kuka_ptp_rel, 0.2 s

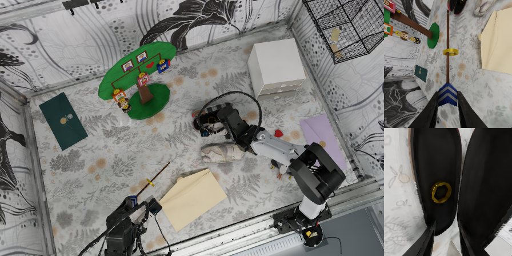R joints 25 108 59 -5 17 -70, 423 -165 31, 63 -3 -77, 77 0 63, 42. L joints -24 38 43 -51 -4 50, 205 232 191, 67 -19 -71, -72 -38 -58, 31. Camera 116 69 1112, 27 -9 -96, -31 -95 0

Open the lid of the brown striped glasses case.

R: PTP_REL {A1 0.47, A2 -2.85, A3 -0.60, A4 -2.40, A5 -0.01, A6 0.55}
R: GRIP(41.3)
L: GRIP(0.0)
